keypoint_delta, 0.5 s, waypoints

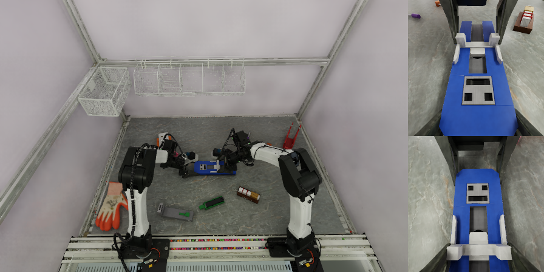R 68 834 479, -70 71 1, 0 -1 100, 65. L -45 860 479, 89 45 -1, -1 0 -100, 72. Camera 881, -1 78 63, 100 1 0

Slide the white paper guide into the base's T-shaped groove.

R461497503496495538494495458 L497513495495510539492515458
